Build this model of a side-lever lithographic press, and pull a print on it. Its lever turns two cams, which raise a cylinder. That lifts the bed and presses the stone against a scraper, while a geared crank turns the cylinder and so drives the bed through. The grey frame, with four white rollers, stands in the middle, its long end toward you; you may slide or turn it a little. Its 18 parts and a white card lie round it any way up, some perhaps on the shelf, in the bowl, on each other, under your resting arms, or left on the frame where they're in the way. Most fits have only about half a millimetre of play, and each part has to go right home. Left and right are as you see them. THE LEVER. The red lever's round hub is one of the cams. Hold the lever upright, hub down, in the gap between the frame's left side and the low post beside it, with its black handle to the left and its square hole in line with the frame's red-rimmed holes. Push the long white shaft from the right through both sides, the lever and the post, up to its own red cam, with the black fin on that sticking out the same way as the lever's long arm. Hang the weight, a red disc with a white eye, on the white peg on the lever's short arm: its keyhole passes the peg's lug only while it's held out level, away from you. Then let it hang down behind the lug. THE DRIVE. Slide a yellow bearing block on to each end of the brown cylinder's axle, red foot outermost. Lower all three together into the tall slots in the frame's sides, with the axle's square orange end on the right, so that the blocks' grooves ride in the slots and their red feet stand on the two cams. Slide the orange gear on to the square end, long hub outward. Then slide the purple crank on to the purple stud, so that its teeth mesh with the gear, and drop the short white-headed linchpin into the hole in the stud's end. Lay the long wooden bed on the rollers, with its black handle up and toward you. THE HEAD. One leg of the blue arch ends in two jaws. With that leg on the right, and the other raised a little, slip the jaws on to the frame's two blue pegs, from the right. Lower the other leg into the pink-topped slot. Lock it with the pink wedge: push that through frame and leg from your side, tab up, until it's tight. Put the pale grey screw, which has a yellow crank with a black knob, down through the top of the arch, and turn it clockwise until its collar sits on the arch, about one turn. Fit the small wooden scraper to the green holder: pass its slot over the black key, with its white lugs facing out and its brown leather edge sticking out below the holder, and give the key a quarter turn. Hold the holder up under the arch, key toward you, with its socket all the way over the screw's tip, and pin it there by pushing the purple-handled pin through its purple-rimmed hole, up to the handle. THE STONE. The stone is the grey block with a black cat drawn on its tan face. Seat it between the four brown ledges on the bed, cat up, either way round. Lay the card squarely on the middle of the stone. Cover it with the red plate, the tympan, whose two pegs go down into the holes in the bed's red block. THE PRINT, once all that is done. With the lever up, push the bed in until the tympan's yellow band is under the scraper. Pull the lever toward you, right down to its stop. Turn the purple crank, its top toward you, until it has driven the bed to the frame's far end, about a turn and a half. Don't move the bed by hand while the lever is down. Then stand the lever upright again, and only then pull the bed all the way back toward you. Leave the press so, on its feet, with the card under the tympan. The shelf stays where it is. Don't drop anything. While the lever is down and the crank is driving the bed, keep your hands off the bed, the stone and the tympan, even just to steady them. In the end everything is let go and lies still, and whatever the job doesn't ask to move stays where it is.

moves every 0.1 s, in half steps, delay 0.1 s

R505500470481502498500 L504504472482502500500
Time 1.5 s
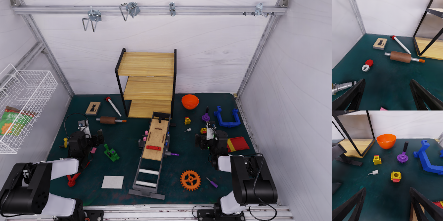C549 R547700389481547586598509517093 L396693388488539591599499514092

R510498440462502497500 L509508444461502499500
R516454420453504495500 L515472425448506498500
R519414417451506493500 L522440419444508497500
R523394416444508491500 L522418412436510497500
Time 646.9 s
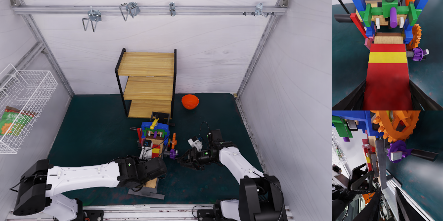C549 R510688341412547502546588491030 L475686343511572568599501484078

L504498501
L504498501
L504498501
L504500501
L504498501
hold
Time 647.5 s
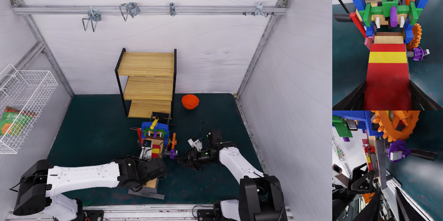C549 R510688341412547502546588491030 L476686343511572568599500484078

hold
hold
L502506500
L502512500499500502490
L500516500499500504490
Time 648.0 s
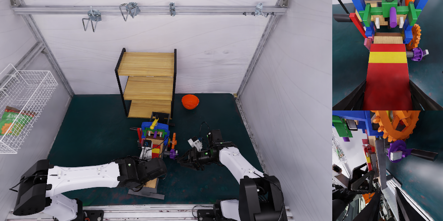C549 R510688341412547502546588491030 L476686343512572568599499484078

L500514500
L500508500
L498506499
L498504499
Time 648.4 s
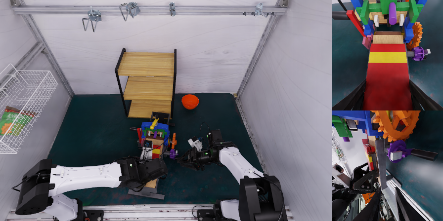C549 R510688341412547502546588491030 L476687343511572568599500484078

L498504499
L498504500
L498504500
L498504500
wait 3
L500500500500500500515
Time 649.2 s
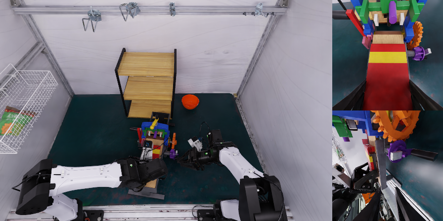C549 R510688341412547502546588491030 L476687343511572568599501484078

L500500500500500500515
L500500500500500500513
hold
hold
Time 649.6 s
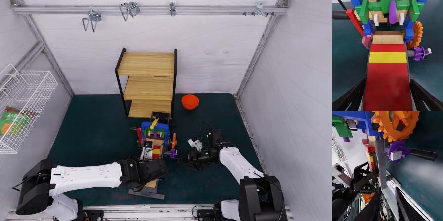C549 R510688341412547502546588491030 L476687343511572568599501484091

hold
L495490495499498502500
L490480492
L489468488
L496456484
L505444485503498493500
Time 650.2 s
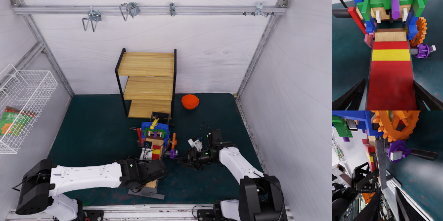C549 R510688341412547502546588491030 L474687341508574567598505483091

L506440484504498491500
L504448491504498491500
L501460496502498491500
L498468499503496493500
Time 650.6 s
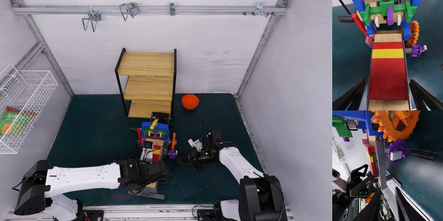C549 R510688341412547502546588491030 L475683340509574567598504482091

L500472500502498491500
L502470501502498491500
L504470501502498491500
L504474501502498491500
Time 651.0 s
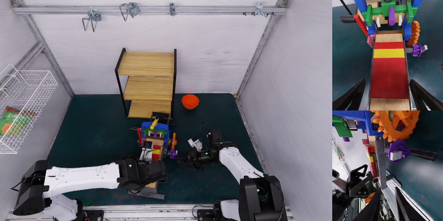C549 R510688341412547502546588491030 L475682339509573567598503483091

L502484500503498495500
L498496500
L500500500
hold
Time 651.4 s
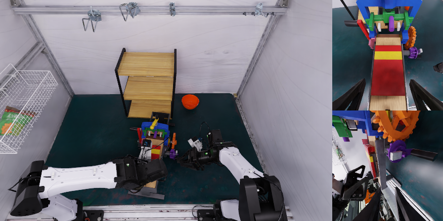C549 R510689341412547502546588491030 L475679340510572568599501484091

hold
L492494473486500503460
L481488447473498506460
L480486414458498506460
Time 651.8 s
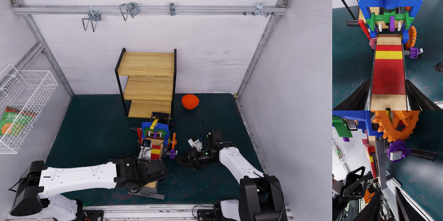C549 R510689341412547502546588491030 L475677337510574566599501484052

L476494391450498506480
L474516391450498508490
L472532398455498509500
L473538422465498508500
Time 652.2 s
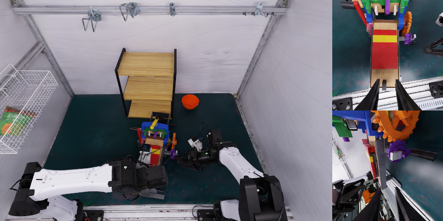C549 R510689341412547502546588491030 L475676323510585551599498483033

L479534439472498505500
L484534467481498505500
L483538488487498505500
L485534495491500506500
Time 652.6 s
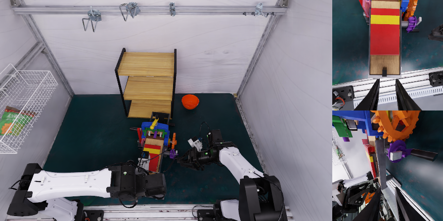C549 R510689341412547502546588491030 L473679317509589544599498484033

L490526494493500504500
L495516495492500502500
L495514495492500502500
L493514496493500504500
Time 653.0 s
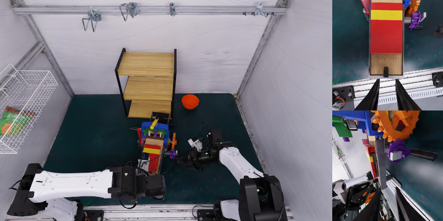C549 R510689341412547502546588491030 L473680317509590544599498484033

L493514496495500503500
L493512496495500503500
L495510497
L498504499
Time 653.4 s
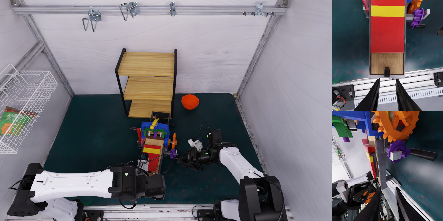C549 R510689341412547502546588491030 L472681317508591541599498484033

hold
hold
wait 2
L506514509504502499491
L514528517507504496491
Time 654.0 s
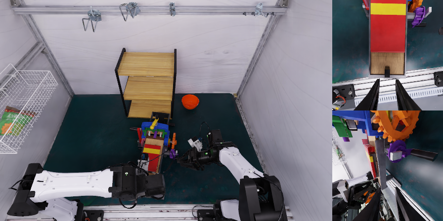C549 R510689341412547502546588491030 L472682317508591541599499484029

L509540522506502499495
L506540523506500499500
L507524519
L507512513
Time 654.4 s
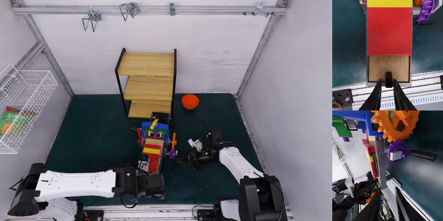C549 R510689341412547502546588491030 L471689319507591541599499484024

L511500510
L506500509
L504500507
L502500508
